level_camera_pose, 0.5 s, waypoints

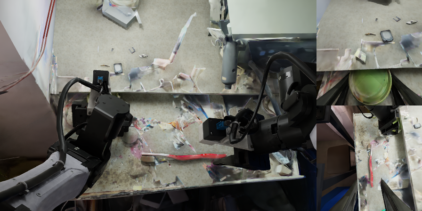R 170 597 135, -57 82 -2, 0 2 100, 47. L -65 702 261, -1 65 76, 100 2 -1, 75. Camera 718, 8 93 35, 100 -9 0
R543649284443582498500502600047 L484675315499565576600502499075

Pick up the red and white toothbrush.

R543649284443582498500503600046 L483676316501566575600500499091
